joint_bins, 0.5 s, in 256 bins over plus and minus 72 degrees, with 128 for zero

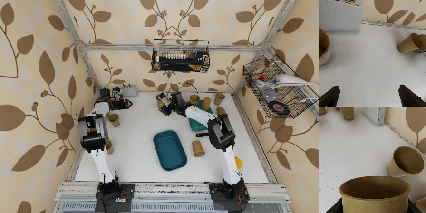R joints 32 130 101 -10 -13 -17, 510 50 103, 53 60 -61, 79 -61 9, 64. L joints 11 117 87 -22 35 4, 522 315 115, 61 -45 -65, -23 -89 40, 93. Camera -118 63 883, 63 1 -78, 1 -100 0

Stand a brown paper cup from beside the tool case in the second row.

134 147 147 148 113 124 158 124 137 139 107 152 130 254
